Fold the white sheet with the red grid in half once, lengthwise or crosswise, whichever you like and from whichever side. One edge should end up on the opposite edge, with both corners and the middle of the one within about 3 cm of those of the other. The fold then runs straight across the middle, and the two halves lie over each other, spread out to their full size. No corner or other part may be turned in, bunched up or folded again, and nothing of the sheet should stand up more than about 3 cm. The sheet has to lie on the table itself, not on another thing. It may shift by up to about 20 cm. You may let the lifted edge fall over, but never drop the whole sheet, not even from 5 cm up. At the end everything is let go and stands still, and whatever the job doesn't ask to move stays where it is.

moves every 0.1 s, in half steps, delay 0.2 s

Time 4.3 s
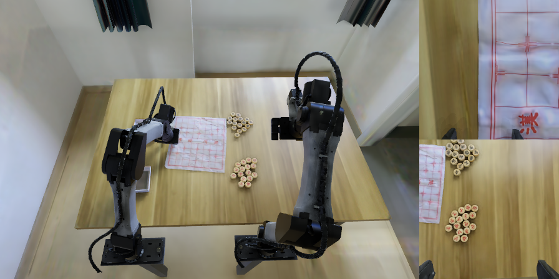C556 R564657365501587548600498501093 L459734408504592539600500491048

L497504494
L497504494
L497504494
L499504493
L500504494
L499504493497500500460
L499504493497500500460
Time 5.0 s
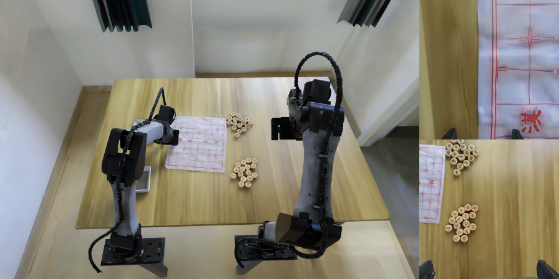C556 R564657365501587548600498501093 L459735407504592539600500491048

L499504493497500500473
L501504490497502500492
L501504490496502499492
L501504490496500499492
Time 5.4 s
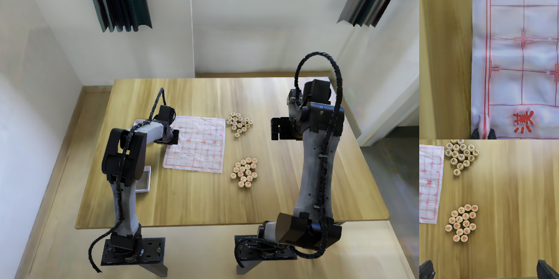C556 R564657365501587548600498501093 L458735408503591540600500491008

L500504492
L500504492
L500504492
L500504492
L500502492
L500502494
L500502494
L500502494
L500484497
L500466497
L503432497
L507398504
L528366514507500499492
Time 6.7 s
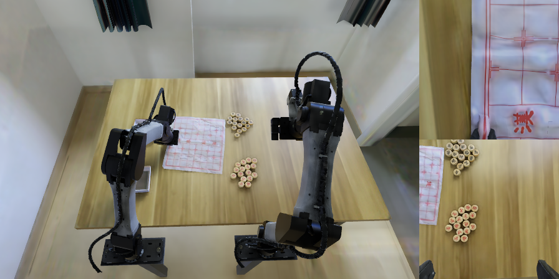C556 R564657365501587548600498501093 L458735405503593535600500491008

L550334530517500497492
L585336531523500497492
L609356524521498496492
L619396514517494497492
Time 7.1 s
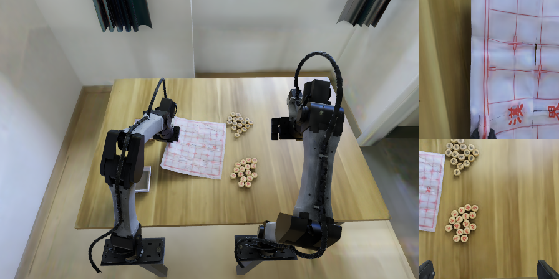C556 R564657365501587548600498501093 L464720403504595531599500488008

L620424513516490499492
L617462515514488500492
L617494518511486500492
L613526517511486500492
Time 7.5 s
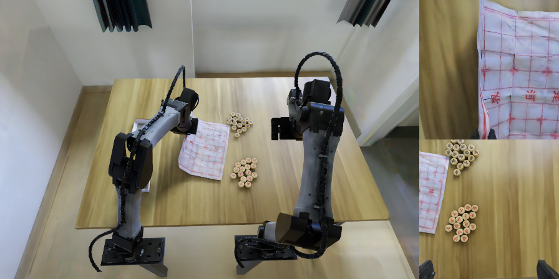C556 R564657365501587548600498501093 L485709401505594534599500485008

L610536522514486497492
L595538530518486496492
L585536539521488493492
L567526547525488491492
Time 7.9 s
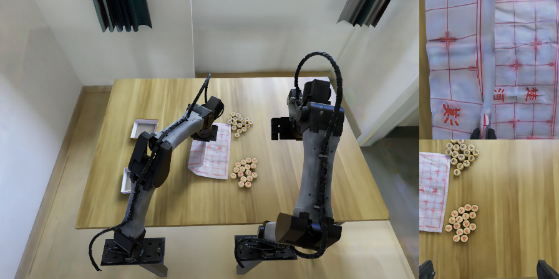C556 R564657365501587548600498501093 L501720397501596528599503485008

L558518552527488490492
L548504554525490489492
L543498551525492489492
L535490549525492489492
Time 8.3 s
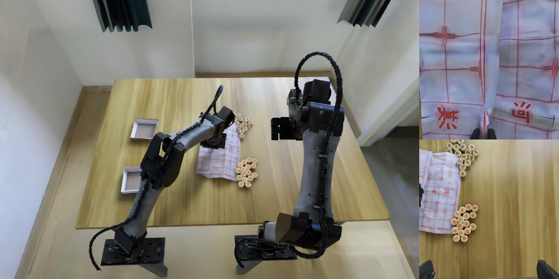C556 R564657365501587548600498501093 L507729396500596528599504487008

L533482549524494490492
L528482545523494491492
L526484542520494491492
L526482542520494491520
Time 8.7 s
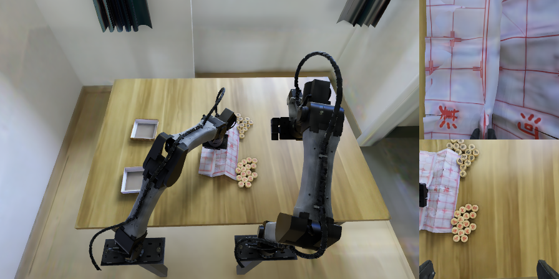C556 R564657365501587548600498501093 L509731397500595530599503488008

L524480541520494491520
L524478541520494491516
L524478541520496491500
L524478538518496493500
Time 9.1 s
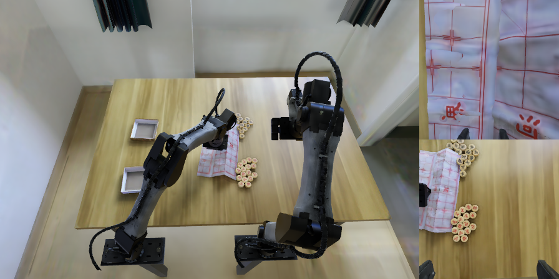C556 R564657365501587548600498501093 L509731397500595531599503489027

L520480531516498493500
L513458518510498496518
L504440507504500499518
L496394493501500499540
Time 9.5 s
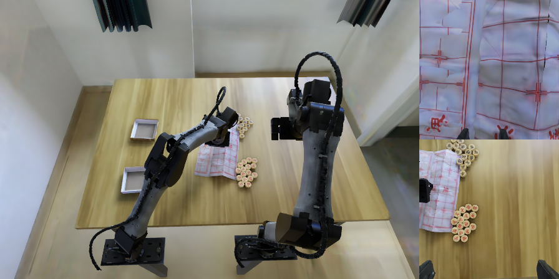C556 R564657365501587548600498501093 L512729402503593538600501491035

L484360476499500501534
L467358451496500504534
L456352434497500503517
L452378429497500503508
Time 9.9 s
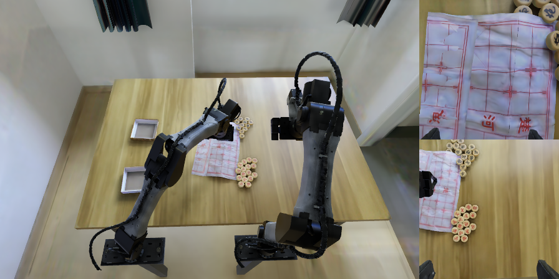C556 R564657365501587548600498501093 L513716403503592540600500491084

L455410435
L465456451493500504500
L473488462492502506500
L482496473493502504500
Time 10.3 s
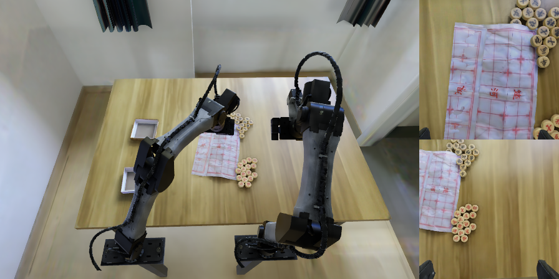C556 R564657365501587548600498501093 L509699396504591542600499491092

L484494476494502503500
L487486482
L487486482
L489484483
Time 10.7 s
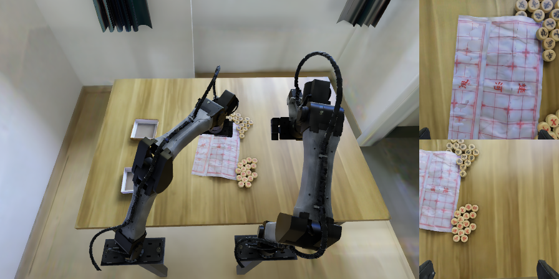C556 R564657365501587548600498501093 L508701395503592539600501491092

L493484487
L497486494
L500496497
L501504499
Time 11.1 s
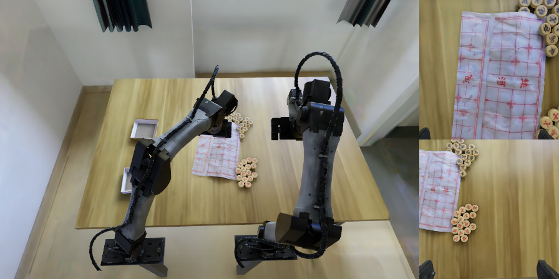C556 R564657365501587548600498501093 L506698393503592539600501491092

L503506500
L503506500
L501506501
L501506501
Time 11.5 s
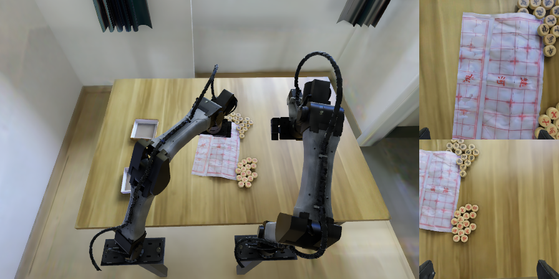C556 R564657365501587548600498501093 L506698393503592539600501491092

L501504501
L501504501
L501504501
L501504501
L501504501
L500504503
L500504503
hold
L501504501
L501504501
L496522507500502500491
L493542513500504500491
L487578521500508500475
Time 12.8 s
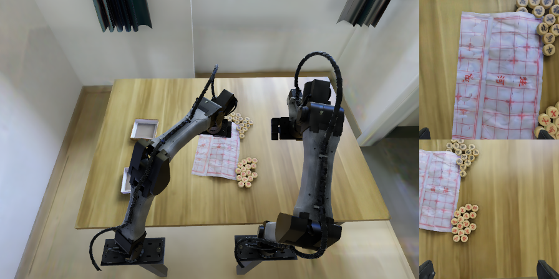C556 R564657365501587548600498501093 L506698393503592539600501490089

L482594533501512499479
L483604540504514496472
L490606544508516494482
L503602537508512494491
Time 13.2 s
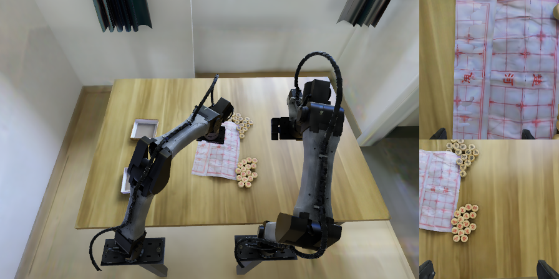C556 R564657365501587548600498501093 L503713394502594535599503486056

L511596528508508494500
L514574525507504493500
L510556521507502493500
L509538520507502493500
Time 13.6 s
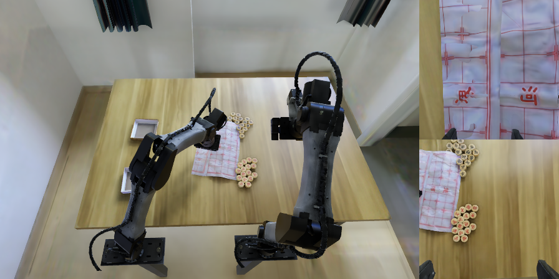C556 R564657365501587548600498501093 L502730396504594535598503481047

L504528516507500496500
L501520513504500496500
L499514510
L497512506
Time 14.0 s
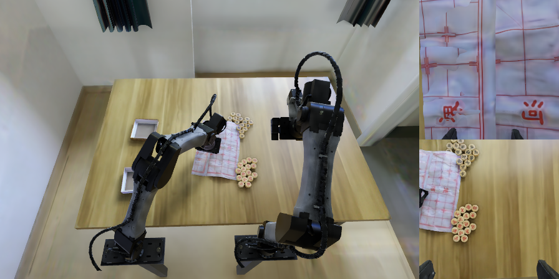C556 R564657365501587548600498501093 L503734397507593537598501480047

L494512506
L493512504
L493512501
L493512501
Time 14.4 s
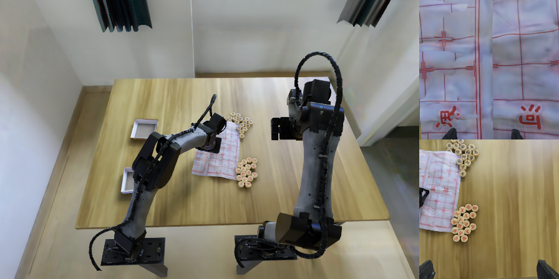C556 R564657365501587548600498501093 L504733398508592538598500479047

L497510500
L500506500
hold
hold
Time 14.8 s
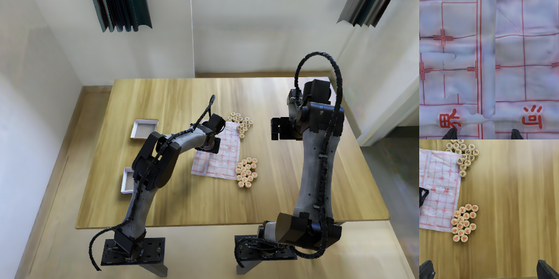C556 R564657365501587548600498501093 L503735398508592538598500480047

hold
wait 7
L499502499499500501460
L499502499499500501460
L500502497499500501473
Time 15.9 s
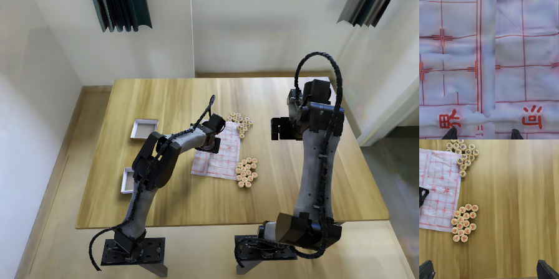C556 R564657365501587548600498501093 L503735398507592539598500480027

L497502494499498501492
L496502496499498501492
L497502494499500501492
L499502496
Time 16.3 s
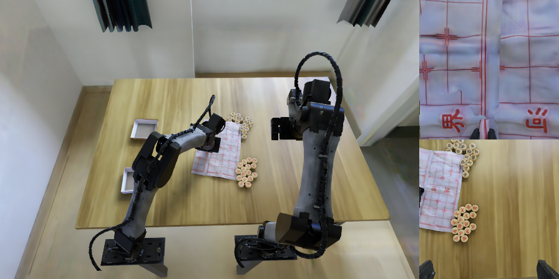C556 R564657365501587548600498501093 L503735399508592539598500480008

L497502494
L499502496
L499502496
L497502497
L497502497
L497502497
L499502496
L499502496
L497502497
L497502497
L497492497
L499482499
L493466499
L487448501
L477434506
L469422511
L470416518506500497492
L476412527510500493492
